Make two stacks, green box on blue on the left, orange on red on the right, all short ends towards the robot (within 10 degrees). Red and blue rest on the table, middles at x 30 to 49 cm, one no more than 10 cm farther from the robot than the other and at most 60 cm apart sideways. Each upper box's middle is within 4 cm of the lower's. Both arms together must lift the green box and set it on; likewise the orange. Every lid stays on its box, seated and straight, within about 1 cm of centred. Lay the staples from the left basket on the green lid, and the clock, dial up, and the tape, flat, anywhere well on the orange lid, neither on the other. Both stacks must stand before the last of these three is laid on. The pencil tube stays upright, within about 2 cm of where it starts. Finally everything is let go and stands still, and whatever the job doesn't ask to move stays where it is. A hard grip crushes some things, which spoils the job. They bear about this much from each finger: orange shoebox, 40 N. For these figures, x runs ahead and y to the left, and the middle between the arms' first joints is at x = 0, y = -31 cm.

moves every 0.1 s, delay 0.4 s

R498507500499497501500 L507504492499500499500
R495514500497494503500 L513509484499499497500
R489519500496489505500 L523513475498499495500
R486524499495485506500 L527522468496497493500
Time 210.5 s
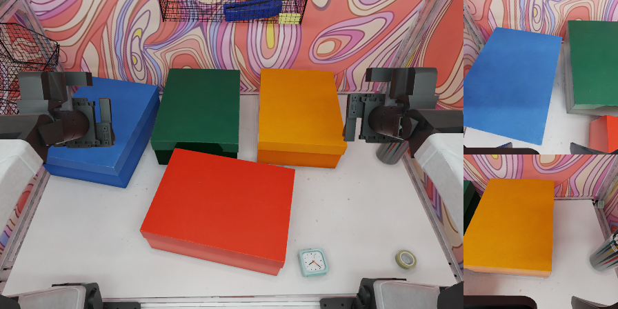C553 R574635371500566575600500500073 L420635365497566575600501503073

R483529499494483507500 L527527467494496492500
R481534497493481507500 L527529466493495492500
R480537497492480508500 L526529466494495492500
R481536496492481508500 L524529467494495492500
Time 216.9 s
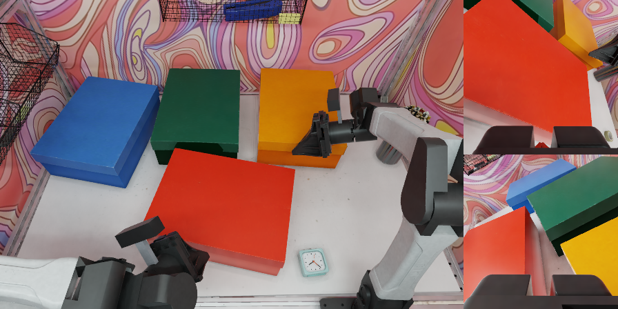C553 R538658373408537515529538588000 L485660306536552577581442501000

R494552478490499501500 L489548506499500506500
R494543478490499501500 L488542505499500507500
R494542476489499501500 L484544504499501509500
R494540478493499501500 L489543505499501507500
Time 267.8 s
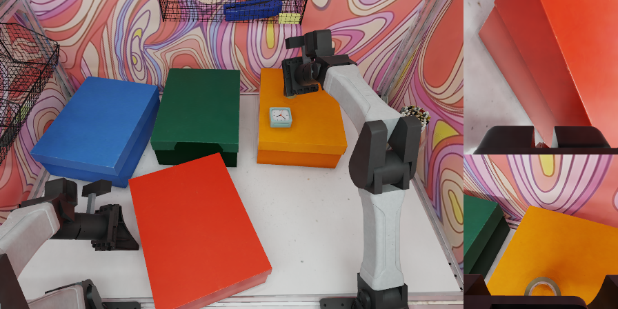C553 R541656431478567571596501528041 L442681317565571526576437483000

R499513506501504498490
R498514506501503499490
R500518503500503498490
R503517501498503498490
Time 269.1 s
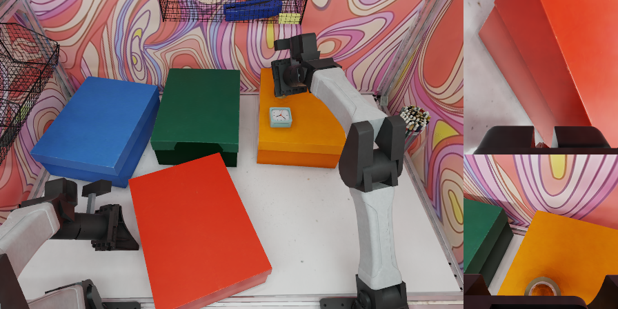C553 R537658433480566573597500526049 L442681317565571526576437483000

R504506502
R504506502
R504506502
R504509503499501499513
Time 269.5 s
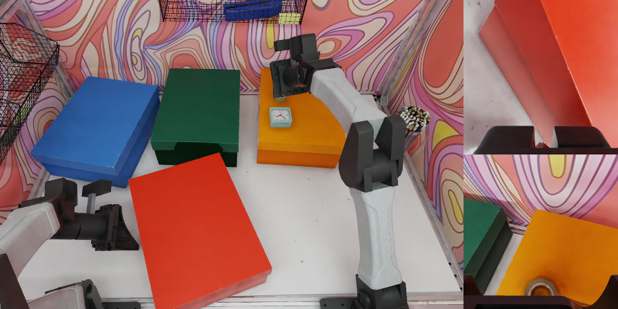C553 R537659433480566573597500526050 L442681317565571526576437483000

R505512503498501499513
R506514504498500499507
R506514504
R505514503
R505514503
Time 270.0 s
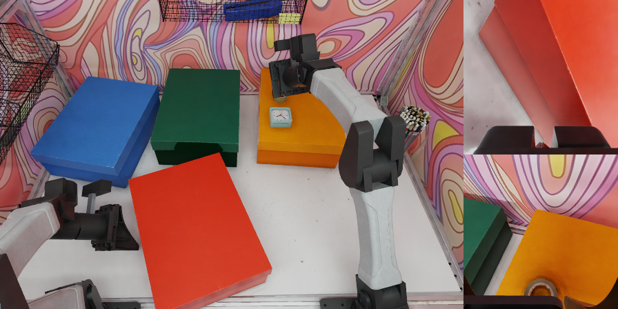C553 R537659433480566573597500526065 L442681317565571526576437483000

R505514503
R505514503
R505514503
R505514503
R503513503
R503509502
R503503502
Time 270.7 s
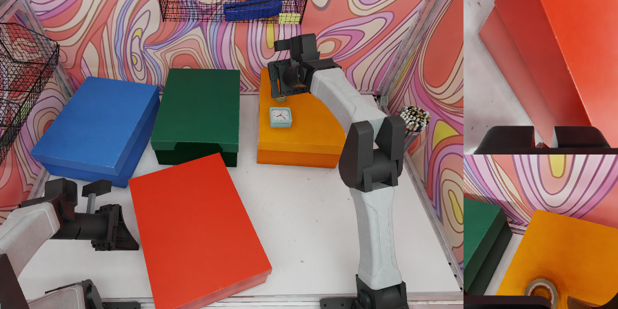C553 R537659433480566573597500526063 L442681317565571526576437483000

R503498502
R503498502
R503497502
R503498502
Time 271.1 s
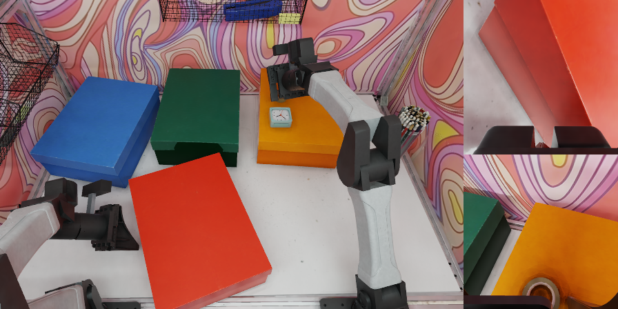C553 R537663433481568571597500526063 L442681317565571526576437483000

R503498502
R503497502
R503498502
R503498502
R503498502
R503498502
R503498502
R503497502
R503498502
R503498502
R503498502
R502490501503500501500
R502481500505500502500
R503473495507500502500
R505464488508499503500
R519460485512494505500
R531459486516490507500
R529465487512491506500
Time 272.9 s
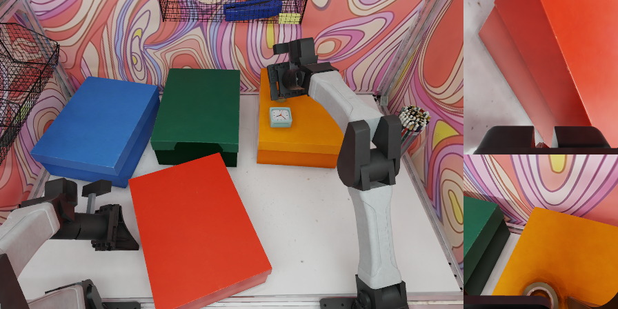C553 R537663434480565573597500526063 L442681317565571526576437483000

R524472490510491505483
R514476494511489505483
R506479493510488505479
R504478492509488505490
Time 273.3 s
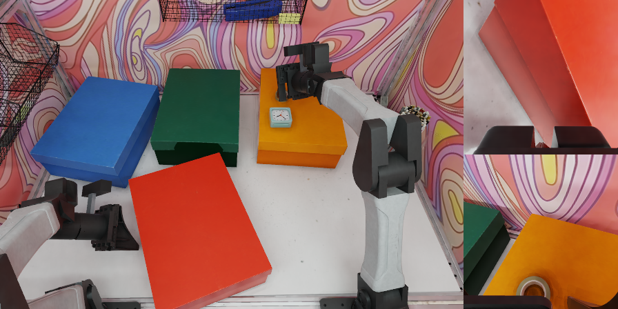C553 R546657432475555580596502530063 L442681317565571526576437483000

R508477493510490505476
R510477494511490505491
R511489495509490505478
R512503497507490506493
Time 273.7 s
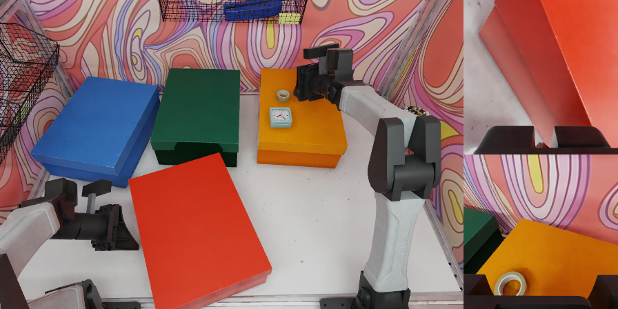C553 R552658434465546582593504538022 L442681317565571526576437483000

R507505496504491505500
R504519494502492504500
R501533493502492504500
R497542491498494503500
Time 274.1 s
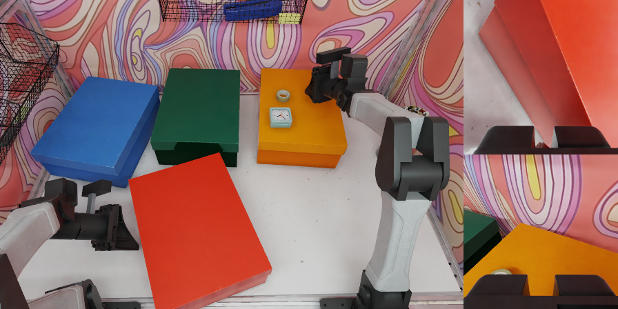C553 R558657435458536583590504543000 L442681317565571526576437483000

R497544489495496502500
R496534490494497501500
R497538488491498501500
R498541487489499501500
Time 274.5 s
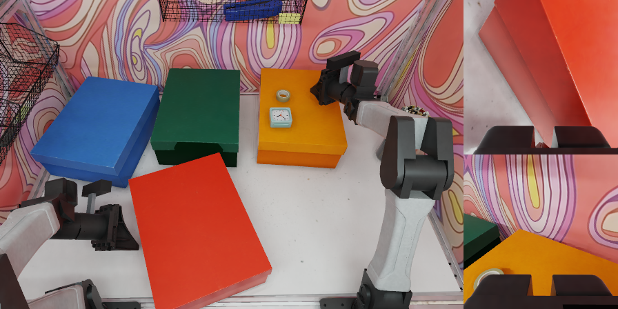C553 R560662436453529583587504548000 L442681317565571526576437483000

R498544486488500501500
R499547485487500501500
R499550484487500501500
R499553484486500501500
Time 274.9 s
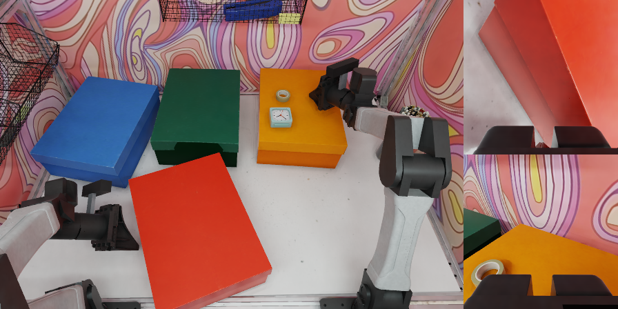C553 R560662436451527583587502550000 L442681317565571526576437483000

R499555483485500501500
R499557482484500501500
R499557482484500501500
R499557482484501501500
R499557482484501501500
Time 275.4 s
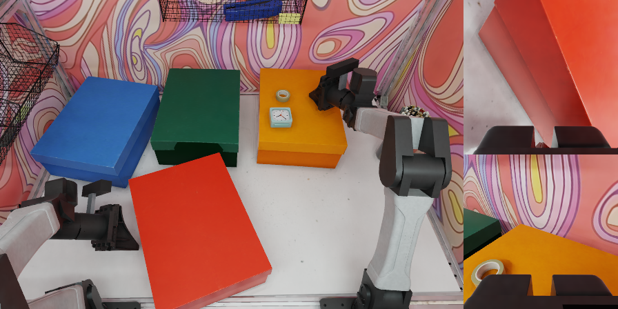C553 R560662436451526583586502550000 L442681317565571526576437483000

R499557482484501501500
R499557483484501501500
R499557482484501501500
R499557482484501501500
R499557482484501501500
R490551478484499502500
R480545473484497503500
R482546460482496504500
R485545448480496504500
R486545442480496504500
R488543440482496505500
R490543439483496505500
R492543439483496505500
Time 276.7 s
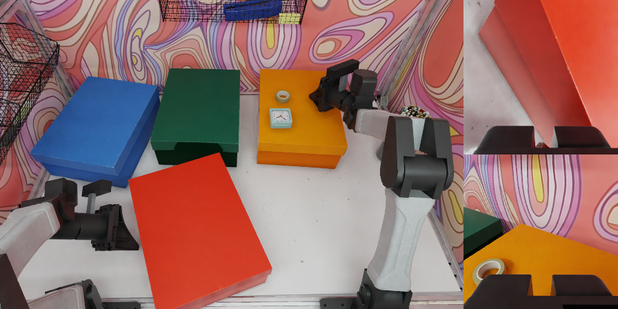C553 R560663431451527583586503550000 L442681317565571526576437483000

R492542438483496505500
R493541438483496505500
R495540438483497505500
R496540439484498504500
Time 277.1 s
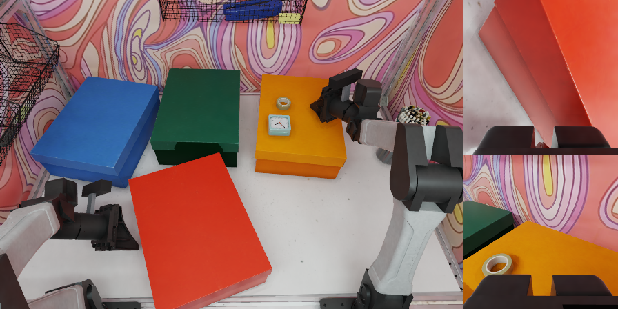C553 R559663420450528582586504551000 L442681317565571526576437483000

R497539441484498504500
R497539443484498504500
R497538447485498504500
R496538450485498504500
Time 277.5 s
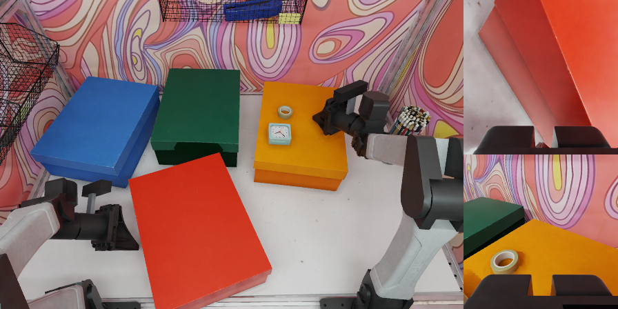C553 R559663408449528581585505552000 L442681317565571526576437483000

R496538453485499504500
R496537455485499504500
R499519473491500502500
R502502490498501500500
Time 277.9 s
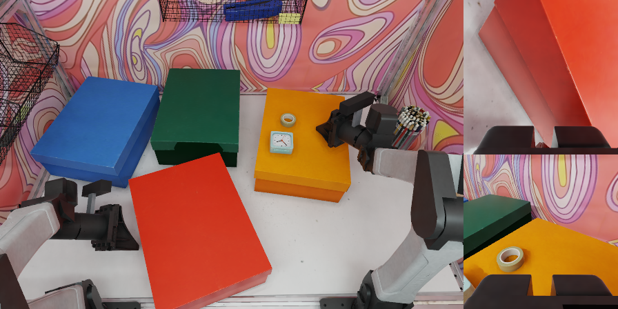C553 R560663398448528581585506553000 L442681317565571526576437483000

R501502493
R501504492497501500500
R501504492497501500500
R501505492497501500500
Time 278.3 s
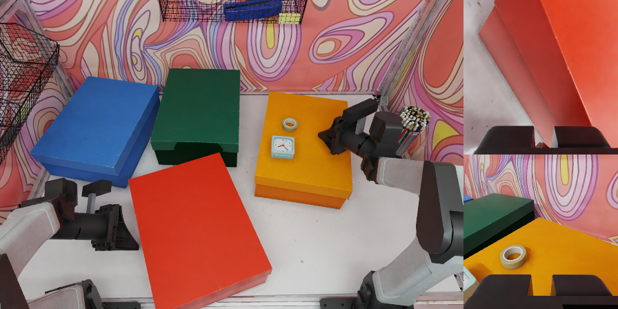C553 R561663394448528581585506553000 L442681317565571526576437483000

R501504492497501500500
R501505492497501500500
R501505492497501500500
R501505492497501500500
R501505492497501500500
R501505492497501500500
R501505492497501500500
R501504493
R500504495
R500504496
R500504497
R500504497
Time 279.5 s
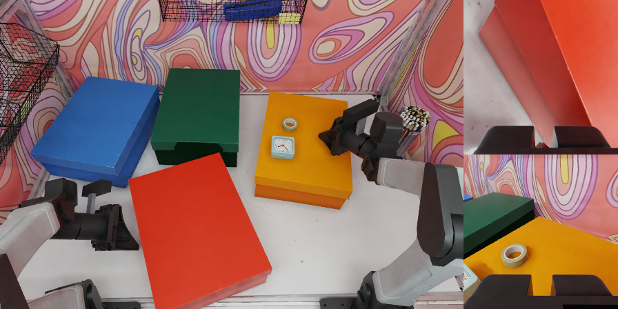C553 R561663393448529581585506552000 L442681317565571526576437483000

R500504497
R500504497
R500504497
R500504497
R500504497
R500504497
R500504498
R500504498
R500504498
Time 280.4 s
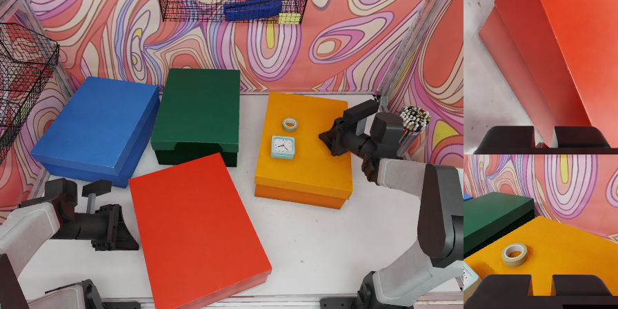C553 R561663393449529581585506552000 L442681317565571526576437483000

R501507500
R502510502498501501500
R503519490494501501500
R503529478490501502500
R503532474489501502500
R504530467489501503500
R504530462489501503500
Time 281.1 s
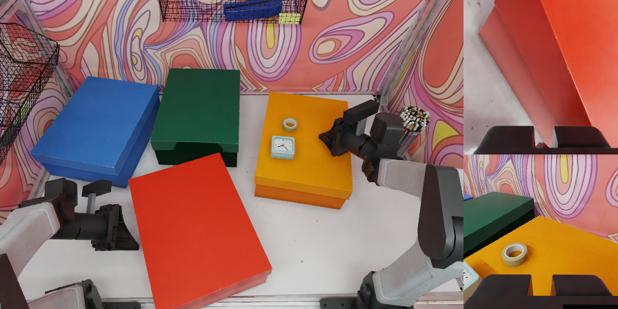C553 R561663392449529581585506552000 L442681317565571526576437483000

R505529457489502503500
R505529456489502502500
R505528456490502502500
R505527457490502502500
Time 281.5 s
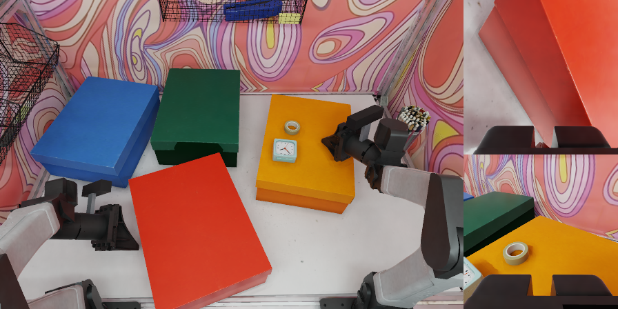C553 R563663385450529582586506550000 L442681317565571526576437483000

R504526458490502503500
R504525459491502503500
R503525462491502503500
R503524465491502502500
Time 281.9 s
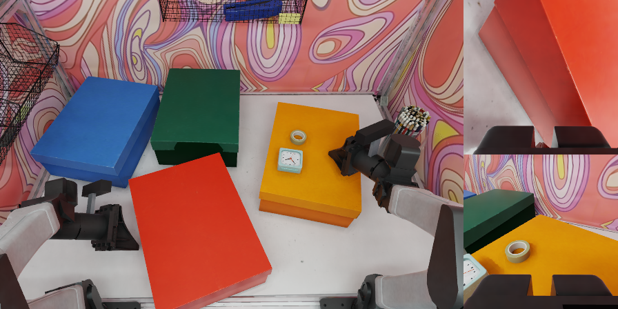C553 R566663375453529583588506547000 L442681317565571526576437483000

R502523469491501502500
R502523472492501502500
R501508487498500501500
R501493500503499499500
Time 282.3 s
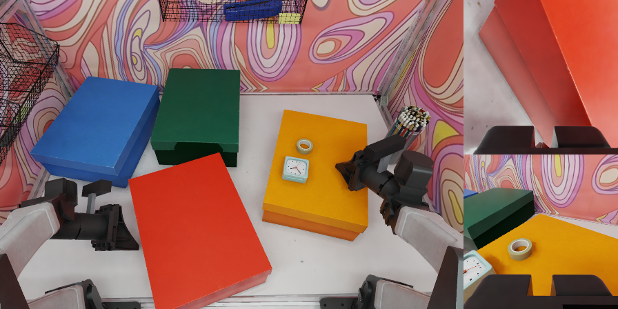C553 R568663365456530585589507544000 L442681317565571526576437483000

R500494503
R500496503
R500496503
R500496503
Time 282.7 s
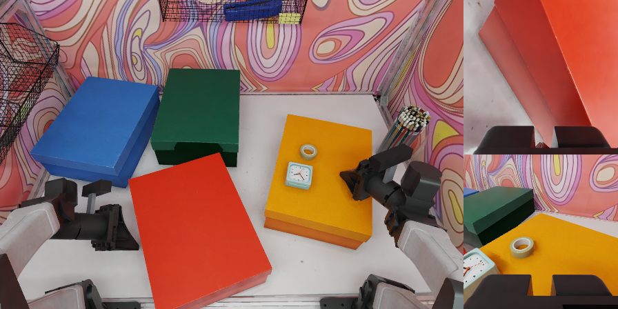C553 R569663361456529585590507544000 L442681317565571526576437483000

R500496502
R500496502
R500496503
R500496503
R500496502
R500496502
R500496503
R500496503
R500496502
R500496502
R500496502
R500496503
R500496503
R500496502
R500496502
R500496503
R500496503
R500496502
R500496502
R500496503
R500496502
R500489505504498499500
R499482508506498499500
R500468511509497498500
R501454515512497498500
R501448516514497497500
R501440515513498497500 L498499501501500499500
R501439510510499498500 L497497501
R504447509507503502500 L493483504502504501500
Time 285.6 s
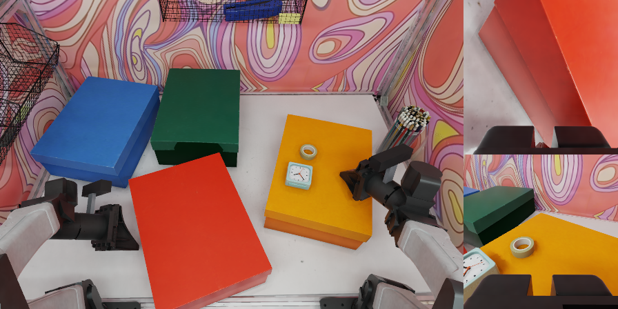C553 R569662361456530585589507544000 L442681317565571526576437483000

R508456510505506504500 L488470509503507503500
R510466509501509506500 L484465518507508505500
R512471509498511508500 L484463522510511505500
R514471510497512509500 L487462517508513504500
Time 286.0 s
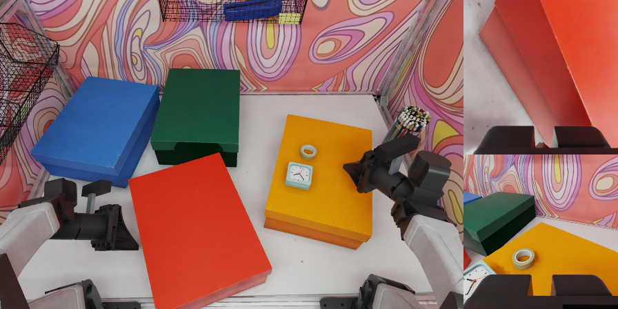C553 R570653362456528585589506545000 L442680315566571524575436484000

R513471511499510508500 L489470515507512503500
R514472512498511509500 L493470520510513502500
R514474511496513511500 L497467521509515500500
R512473511498511508500 L499474519508512500500
